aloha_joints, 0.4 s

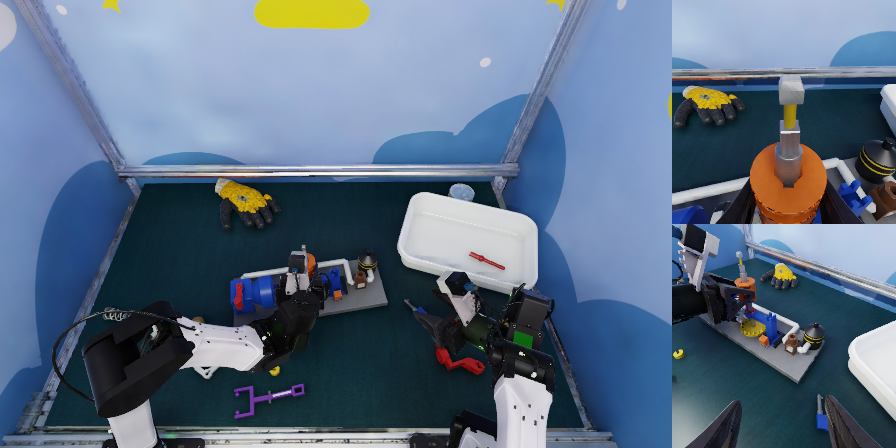R joints -22 43 33 -37 -58 -42, 230 -246 198, 66 65 -38, 70 -71 0, 59. L joints -56 106 47 41 -51 -15, 355 8 139, 98 -7 -17, -7 -100 1, 44. Camera -125 -58 883, 64 -1 -77, -1 -100 0
[-0.985, 1.849, 0.826, 0.719, -0.894, -0.256, 0.46, -0.386, 0.744, 0.582, -0.648, -1.018, -0.738, 0.61]

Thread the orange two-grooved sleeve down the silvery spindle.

[-0.988, 1.899, 0.805, 0.789, -0.901, -0.254, 0.00, -0.386, 0.744, 0.582, -0.648, -1.018, -0.738, 0.62]
